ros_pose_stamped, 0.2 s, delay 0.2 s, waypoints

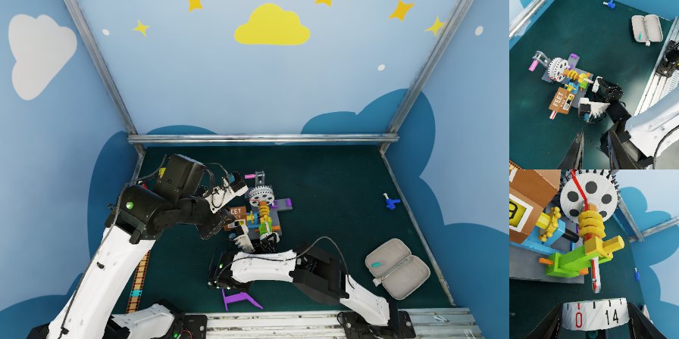R 242 18 91, 83 -44 -35, 0 -62 78, 64. L 195 127 352, 33 -56 -76, -87 -49 -1, 24. Camera -112 78 906, 63 -3 -78, -2 -100 2
right_pose: {position: {x: 0.2420, y: 0.0179, z: 0.0914}, orientation: {x: 0.796, y: 0.202, z: 0.420, w: 0.385}}
right_gripper: {position: 0.0639}
left_pose: {position: {x: 0.1948, y: 0.1274, z: 0.3516}, orientation: {x: 0.810, y: -0.473, z: 0.301, w: 0.171}}
left_gripper: {position: 0.0237}

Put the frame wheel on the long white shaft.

right_pose: {position: {x: 0.2416, y: 0.0165, z: 0.0958}, orientation: {x: 0.798, y: 0.198, z: 0.420, w: 0.384}}
right_gripper: {position: 0.0236}
left_pose: {position: {x: 0.1948, y: 0.1274, z: 0.3516}, orientation: {x: 0.810, y: -0.473, z: 0.301, w: 0.170}}
left_gripper: {position: 0.0230}
